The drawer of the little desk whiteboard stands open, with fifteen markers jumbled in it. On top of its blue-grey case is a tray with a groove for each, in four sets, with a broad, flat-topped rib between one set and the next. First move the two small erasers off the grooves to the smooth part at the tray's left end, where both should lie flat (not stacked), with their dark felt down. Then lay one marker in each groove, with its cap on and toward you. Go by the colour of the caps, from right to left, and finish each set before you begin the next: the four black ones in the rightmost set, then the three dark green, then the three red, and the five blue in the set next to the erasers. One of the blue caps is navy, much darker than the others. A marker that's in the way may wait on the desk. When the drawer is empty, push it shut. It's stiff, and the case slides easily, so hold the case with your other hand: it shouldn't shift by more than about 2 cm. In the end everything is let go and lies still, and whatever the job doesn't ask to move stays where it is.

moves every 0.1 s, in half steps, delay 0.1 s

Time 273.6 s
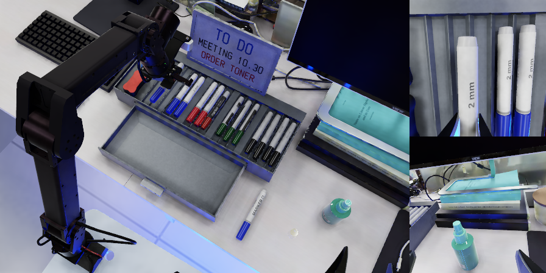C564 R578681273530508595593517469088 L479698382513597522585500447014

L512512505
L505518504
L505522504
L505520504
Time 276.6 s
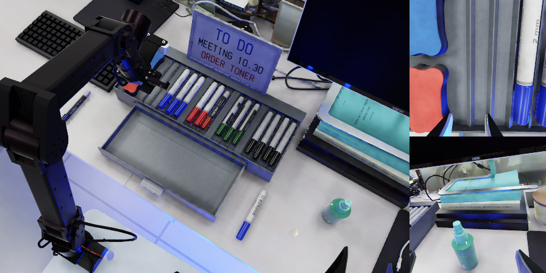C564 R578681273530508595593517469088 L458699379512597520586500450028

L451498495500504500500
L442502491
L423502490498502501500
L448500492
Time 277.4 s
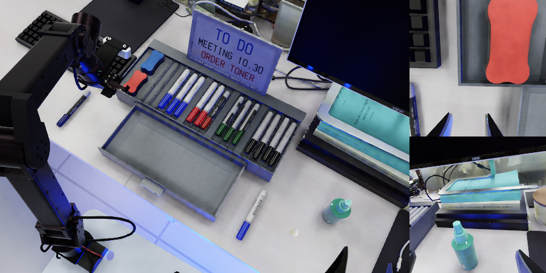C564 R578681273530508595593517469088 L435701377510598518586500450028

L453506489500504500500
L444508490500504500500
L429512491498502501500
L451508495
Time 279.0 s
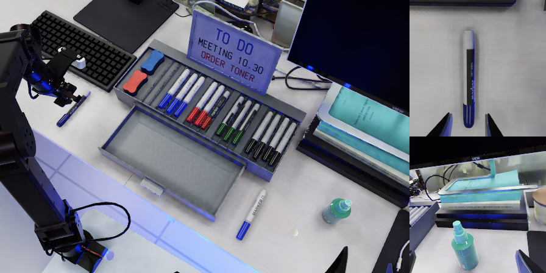C564 R578681273530508595593517469088 L409705373509599515586500449028

hold
hold
hold
hold
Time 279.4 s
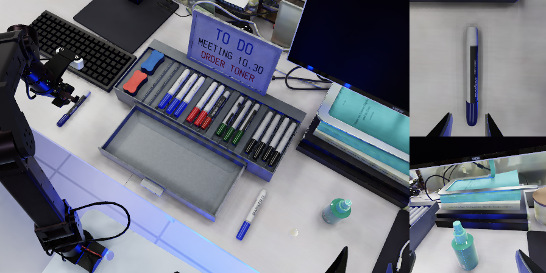C564 R578681273530508595593517469088 L408705373508598515586501448028

L503522505
L505544509
L505558509
L506556510
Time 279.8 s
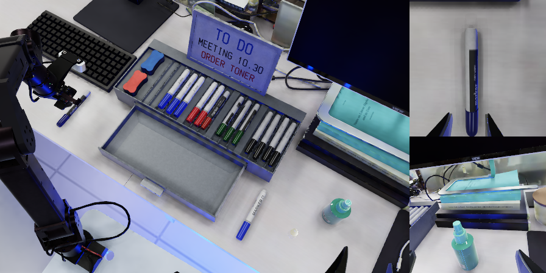C564 R578681273530508595593517469088 L409712373509598515585500447028

L504544511
L503536510
L501526506
L502522503
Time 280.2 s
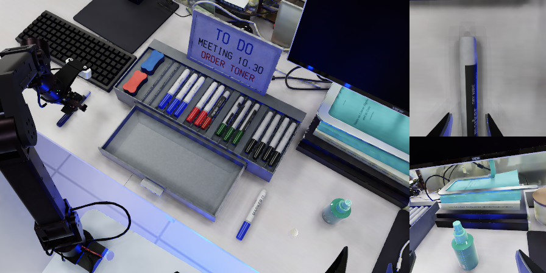C564 R578681273530508595593517469088 L409719375509598515585500447028

L504512503500500500478
L503506501498500501478
L502502499498500501488
L499502498498500501494
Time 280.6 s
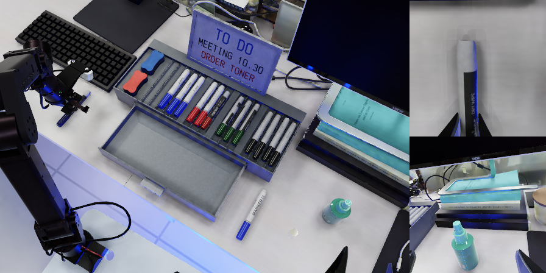C564 R578681273530508595593517469088 L409720375509598515585500447013

L499502498498500501494
L501502497498500501494
L501484497
L498468497
L509438500
L517414502
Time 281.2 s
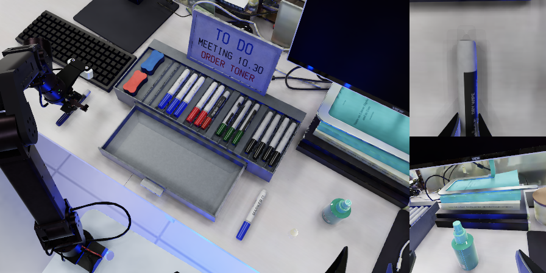C564 R578681273530508595593517469088 L410717375509599514585500447013

L536414503
L548426501
L535460497
L511482496
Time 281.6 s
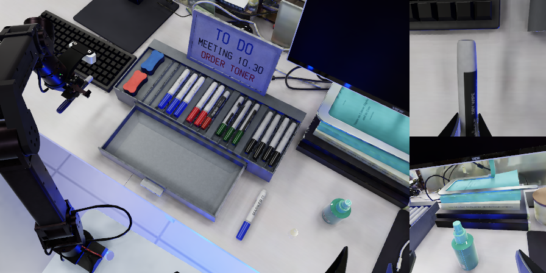C564 R578681273530508595593517469088 L417703377509598515584500446013

L498496497
L497494499
L498494501
L498494501
L498496501
hold
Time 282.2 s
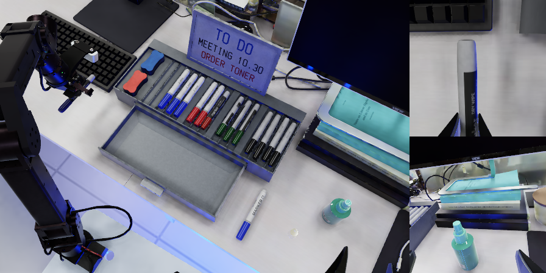C564 R578681273530508595593517469088 L417702376509599514585500447013

hold
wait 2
L525494504501498497490
L550488509
L573482512
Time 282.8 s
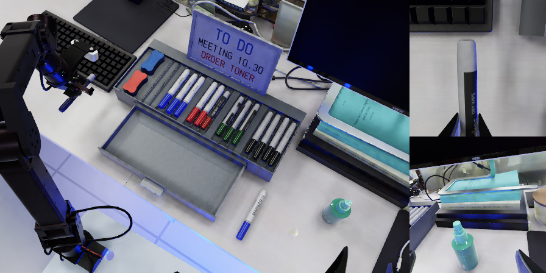C564 R578681273530508595593517469088 L421701377509598515585500447013

L575482511
L574482509
L546492504
L547496506
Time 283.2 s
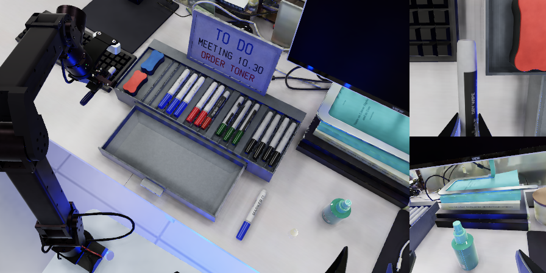C564 R578681273530508595593517469088 L434697379510598516584500446013

L557496507
L577492510
L549498505
L547500506
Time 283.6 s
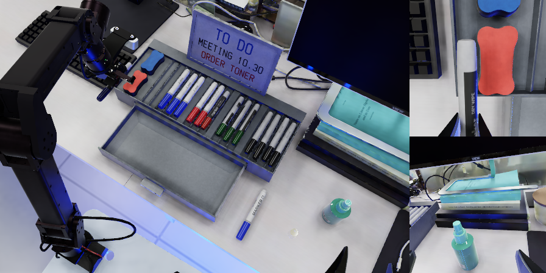C564 R578681273530508595593517469088 L444696381510598516585500447013

L558500509
L578498509
L550502504
L547504506
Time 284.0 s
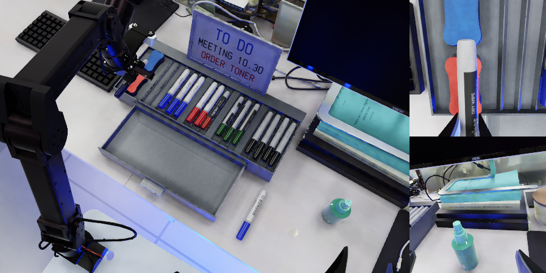C564 R578681273530508595593517469088 L455695382510598516585500447013

L558504509
L577504510
L550504504
L541512505
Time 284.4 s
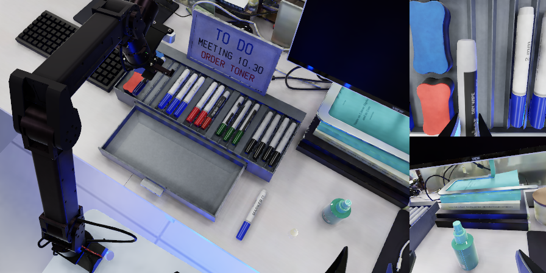C564 R578681273530508595593517469088 L466695384510598516585500447013

L545518507500498500490
L554522507
L537514505
L516520507
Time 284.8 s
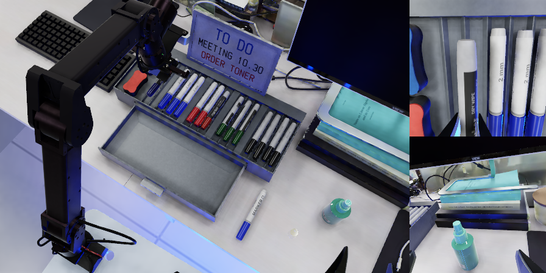C564 R578681273530508595593517469088 L475697385510598515585500447013

L506528506
L505532504
L505530502
L504522503
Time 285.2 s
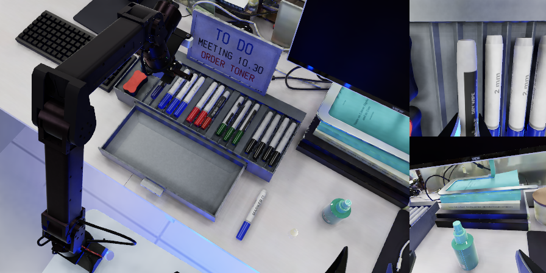C564 R578681273530508595593517469088 L475701385510598516585500448013

L504522503
L504522503
L503524501
L503522501
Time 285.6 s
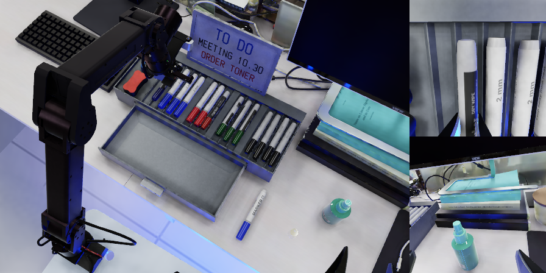C564 R578681273530508595593517469088 L476704385510598516585500448013

L503514501500500500514
L503508501500500500506
L503508501
L503506501
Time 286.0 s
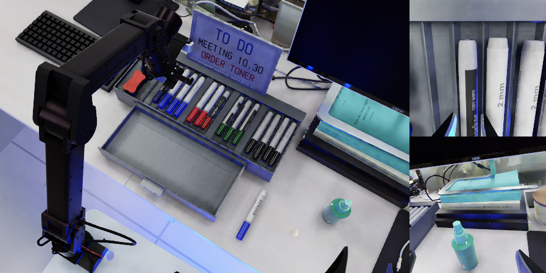C564 R578681273530508595593517469088 L476705386510598516585500448019

L503506501
L502506499
hold
hold
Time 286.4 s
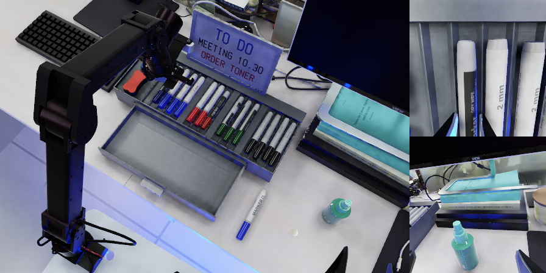C564 R578681273530508595593517469088 L476706386510598516585500448019

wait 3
L499476494
L500450488
L515454464500500500510
L530468442502500499510
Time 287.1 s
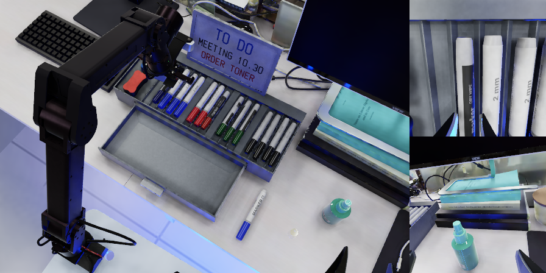C564 R578681273530508595593517469088 L477701383510598516585500448023

L537484431500500500506
L538490436
L537490438503496498500
L538494436505496497500
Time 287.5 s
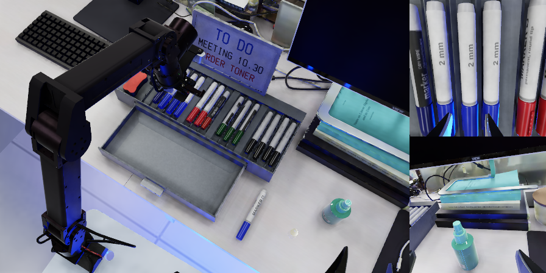C564 R578681273530508595593517469088 L484700370509598515585500447028

L524494461
L524494464
L529494454
L539494435503500496500
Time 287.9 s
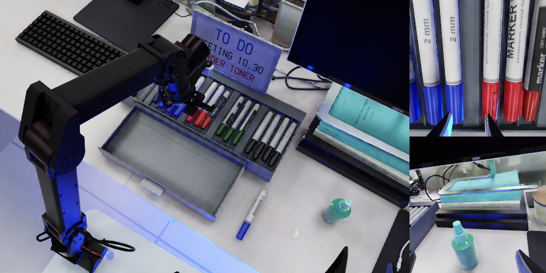C564 R578681273530508595593517469088 L490700360509598517585501448028

L525494459
L521494463
L529496454
L539496435503498498500
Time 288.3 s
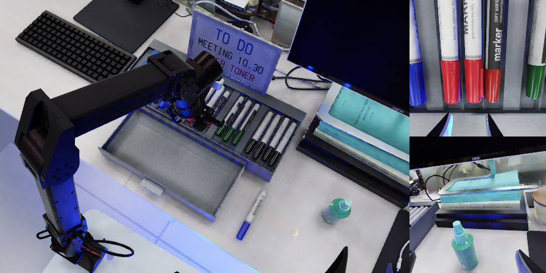C564 R578681273530508595593517469088 L496699351511598517585500447028

L525496459
L521496463
L528500455
L538502436
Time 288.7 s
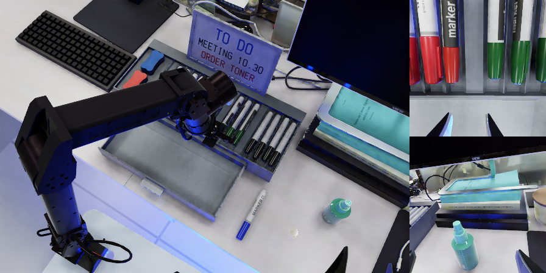C564 R578681273530508595593517469088 L501700341511598518585500447028

L523500460
L521500463503496498500
L528502455505496497500
L539504435
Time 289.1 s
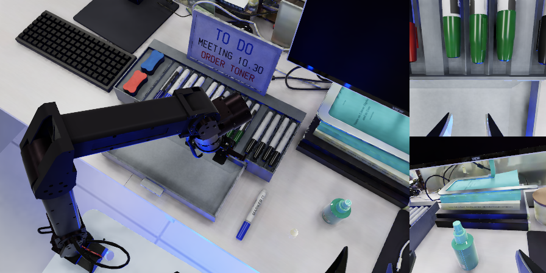C564 R578681273530508595593517469088 L507701331512597519585500447028

L524502461
L523506462
L528508455
L539510438
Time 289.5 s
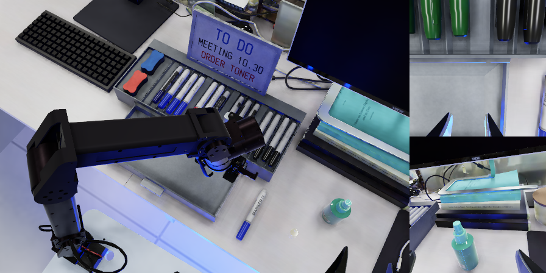C564 R578681273530508595593517469088 L512702323513597520585500447028

L524504461
L522504465503496498500
L529506454503496498500
L538508440
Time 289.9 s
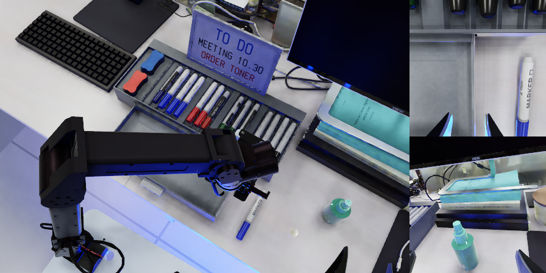C564 R578681273530508595593517469088 L517704314513597520585500448028

L524504464
L516502475
L516502475504496500500
L517504468
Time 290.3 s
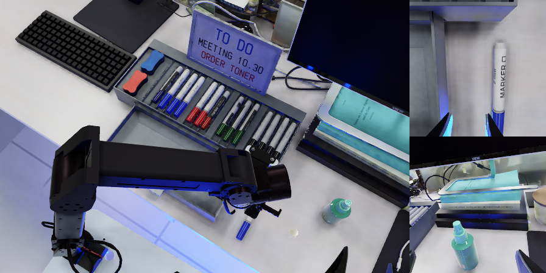C564 R578681273530508595593517469088 L522705306514597521585499448028

L514502476
L508500486
L506500490
L504500491
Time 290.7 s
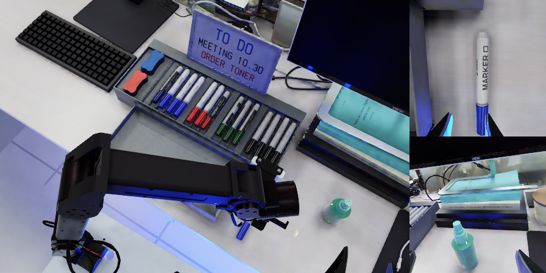C564 R578681273530508595593517469088 L525706301514597521586499448028

L506500490
L506500490
L506500490
L504500491
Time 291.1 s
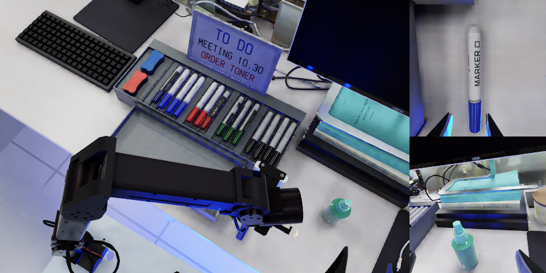C564 R578681273530508595593517469088 L527706298514597521586499449028

L500498496
hold
L497498504
L497498504
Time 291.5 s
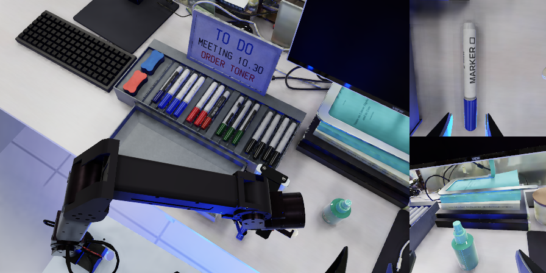C564 R578681273530508595593517469088 L527706297514597521586499449028

L497498504
L499498503
hold
hold
